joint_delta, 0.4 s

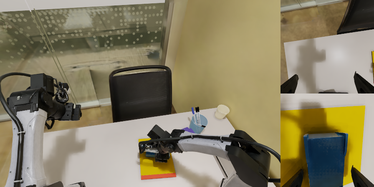R joints 53 97 56 -32 7 -37, 224 -45 38, 26 17 -95, 96 -4 26, 77. L joints 13 76 98 -85 6 11, 266 356 308, 47 1 -88, 2 -100 0, 92. Camera -109 52 817, 70 -1 -71, -1 -100 0

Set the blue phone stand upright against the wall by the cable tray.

R501502499496501506490
